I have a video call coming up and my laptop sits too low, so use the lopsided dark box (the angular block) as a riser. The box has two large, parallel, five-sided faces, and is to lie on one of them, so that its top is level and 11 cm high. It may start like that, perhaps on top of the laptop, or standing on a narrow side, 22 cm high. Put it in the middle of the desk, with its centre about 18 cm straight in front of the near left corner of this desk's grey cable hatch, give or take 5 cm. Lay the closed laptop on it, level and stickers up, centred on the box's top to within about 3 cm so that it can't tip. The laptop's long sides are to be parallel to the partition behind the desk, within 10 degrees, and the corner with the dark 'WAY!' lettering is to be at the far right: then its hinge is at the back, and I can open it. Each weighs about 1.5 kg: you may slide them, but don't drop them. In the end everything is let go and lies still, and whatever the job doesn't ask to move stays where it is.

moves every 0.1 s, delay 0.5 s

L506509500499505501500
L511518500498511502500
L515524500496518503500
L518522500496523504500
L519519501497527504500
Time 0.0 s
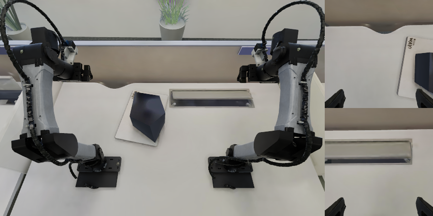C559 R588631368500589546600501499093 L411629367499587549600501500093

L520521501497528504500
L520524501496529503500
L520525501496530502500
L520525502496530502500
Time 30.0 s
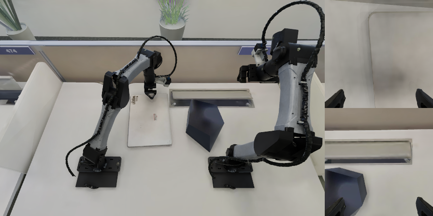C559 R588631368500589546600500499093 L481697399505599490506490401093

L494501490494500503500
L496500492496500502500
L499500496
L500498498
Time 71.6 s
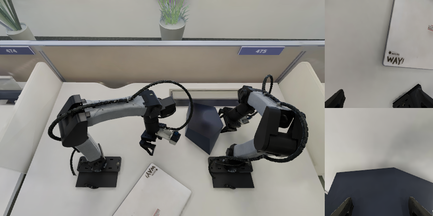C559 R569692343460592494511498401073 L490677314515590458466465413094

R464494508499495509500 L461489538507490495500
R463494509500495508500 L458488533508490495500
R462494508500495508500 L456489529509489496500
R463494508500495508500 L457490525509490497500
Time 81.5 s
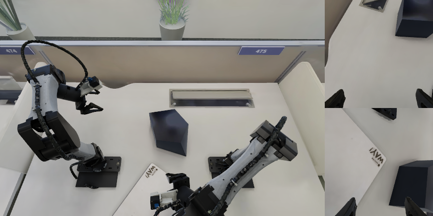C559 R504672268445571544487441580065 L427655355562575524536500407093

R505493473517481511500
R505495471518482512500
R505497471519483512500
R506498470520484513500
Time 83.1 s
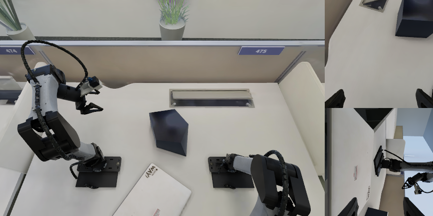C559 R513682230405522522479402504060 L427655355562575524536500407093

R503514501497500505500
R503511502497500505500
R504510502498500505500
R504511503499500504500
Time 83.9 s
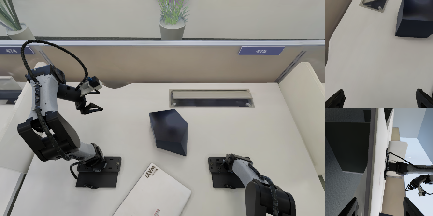C559 R512699229404518522483402503060 L427655355562575524536500407093

R504507503500500503500
R504504502499500504500
R504502502498500504500
R503499501498500504500
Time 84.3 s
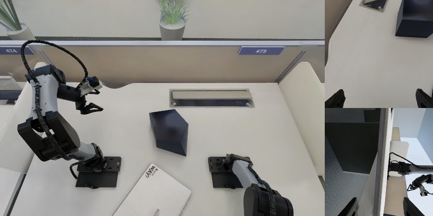C559 R512703229404517522483402503060 L427655355562575524536500407093

R503498501498500504500
R504498502499500504500
R504498502499500504500
R504499503
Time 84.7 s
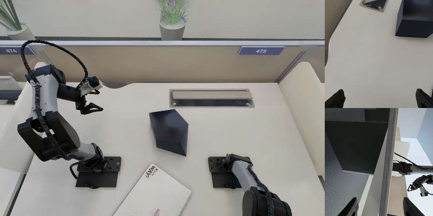C559 R512706229404518522482402501060 L427655355562575524536500407093

R502500503
R501501503
hold
hold
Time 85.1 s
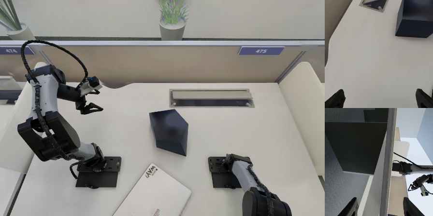C559 R513705229404516522485401503060 L427655355562575524536500407093

hold
hold
R495498501500499499491
R489497503500499499491
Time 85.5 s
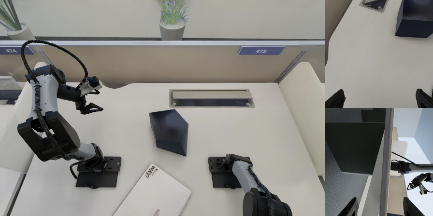C559 R513705230404514522486401503060 L427655355562575524536500407093

R481496504500500499495
R473493499
R468493496497499499495
R470495495497497499495
R477497493498496499500
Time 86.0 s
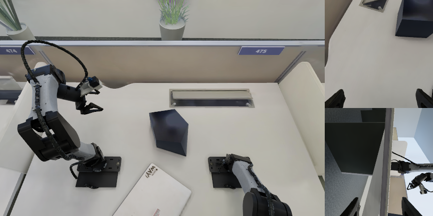C559 R514706231403514521486401501052 L427655355562575524536500407093

R481497491498496499495
R483496491497496499495
R484497493498496499500
R485498494498496499500
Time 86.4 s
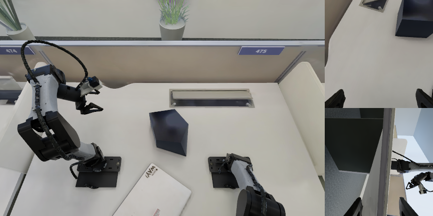C559 R506705234404513525487401501047 L427655355562575524536500407093

R486499495498496499500
R486499494498496499500
R486499495498496499500
R488500495498497499495
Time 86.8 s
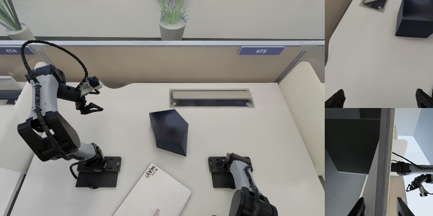C559 R502704234404513524487401502043 L427655355562575524536500407093

R490499494498497499495
R492499495499497499493
R492499495499497499495
R493499495
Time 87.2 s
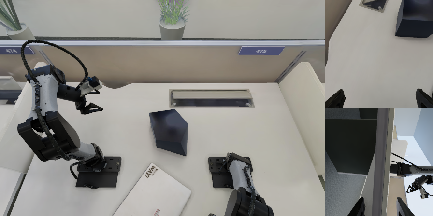C559 R498704235404513524487401502042 L427655355562574524536500407093

R493499495
R495499495
R496499496
R498499496499499500466
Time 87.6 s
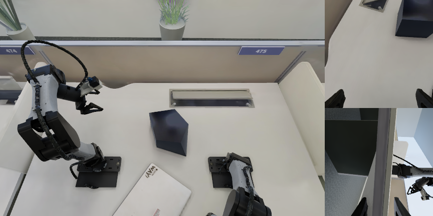C559 R498705234404514523486401502034 L427655355562575524536500407093

R499499497499499500466
R500499498500500500482
R500502499502499499483
R500502499502499499483
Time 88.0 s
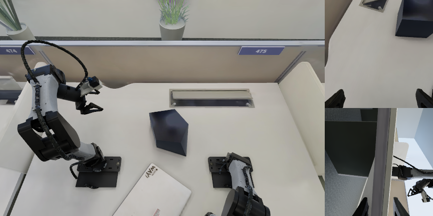C559 R496704234403514522486401502027 L427655355562575524536500407093

R500502499
hold
hold
hold
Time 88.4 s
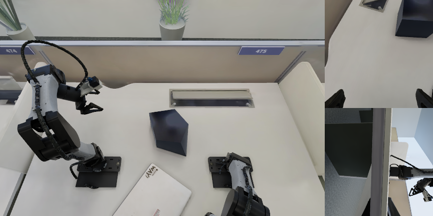C559 R496704234403514521487401505018 L427655355562574524536500407093

R499497500
R499494500502500501490
R498490500503500502490
R497486500503500503490
R496483500503500503490
R496482501504499503484
R496482501504498503485
R495480500504498503486
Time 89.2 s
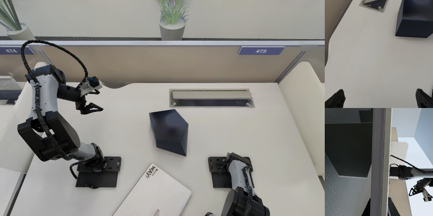C559 R496703234403513522488401505018 L427655355562574524536500407093

R494477500503498504486
R494473499502499505490
R494469499500499507490
R495466499498500508490
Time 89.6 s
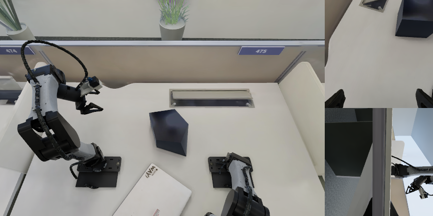C559 R496700234403509523491400503015 L427655355562574524536500407093

R496463500496500509490
R496459500494500509490
R496455500492501509490
R496451500489502510490
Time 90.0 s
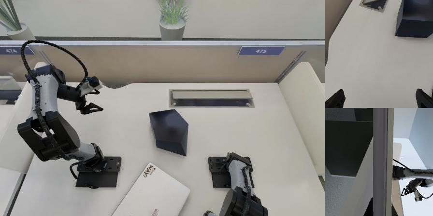C559 R494699234403508522491400496014 L427655355562574524536500407093

R495445500488502510490
R494440501487503510490
R494434502486503511490
R494430504485505512490
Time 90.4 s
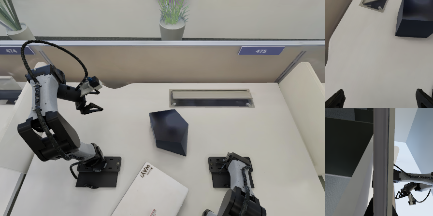C559 R493698234402507519490401489014 L427655355562574524536500407093

R495426505482506513490
R496427506480508514490
R496423508479509516490
R497426509477510517490
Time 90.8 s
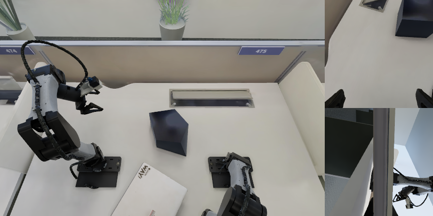C559 R492697233402510516488402483014 L427655355562574524536500407093

R498429511477511518490
R497424512476512518490
R497424512476512518490
R497423512475512519490
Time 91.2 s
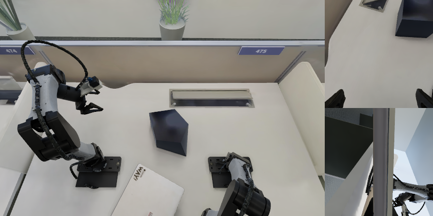C559 R491694232402513512484404478014 L427655355562574524536500407093

R498424511474512520490
R498427511474513520490
R499427511474513519490
R499427511474513520490
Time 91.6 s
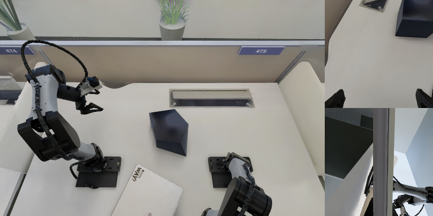C559 R491694232402515512483405475014 L427655355562574524536500407093

R499429511474512519490
R498428513475513518490
R497433513477512517490
R497440512479511515490
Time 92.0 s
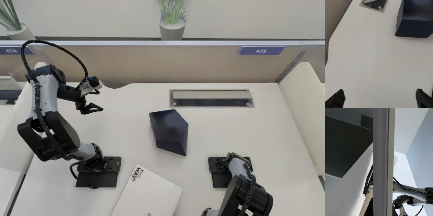C559 R491692232402514511483404476014 L427655355562574524536500407093

R497455509482508512490
R497465506484506510490
R498470502485504510490
R498471500486503509490
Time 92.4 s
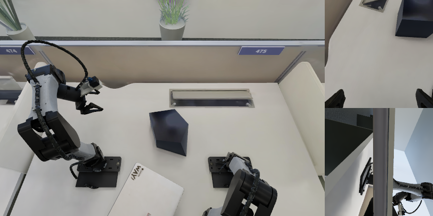C559 R490682232401509514488402483014 L427655355562574524536500407093

R498471499486502509490
R498471499485502509490
R498472499486502509490
R498476498487502508490
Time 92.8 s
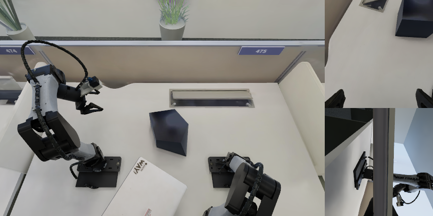C559 R490678235402507519491401486014 L427655355562574524536500407093

R499482498489501507490
R499490498492499505490
R500496498495498503490
R499500496498497501490
